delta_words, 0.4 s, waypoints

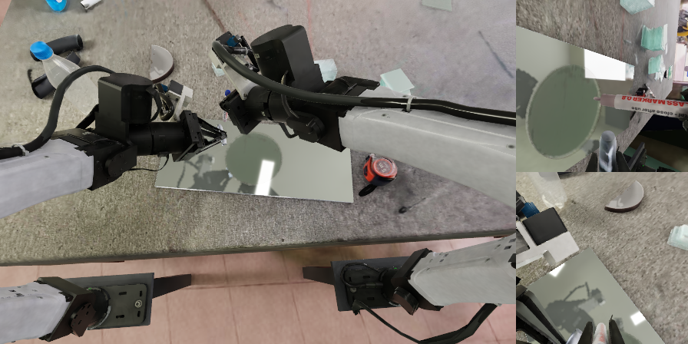R -49 405 298, -66 61 45, 63 11 77, 10. L -67 456 251, 78 53 34, 56 -83 2, 12. Camera 571, 3 93 35, 100 -3 0

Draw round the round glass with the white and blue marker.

R left 8 down 45 near 10 tipnear 10 ccw 4 tipleft 3 close 10 L right 41 down 37 away 1 tipnear 6 ccw 13 tipright 6 close 12
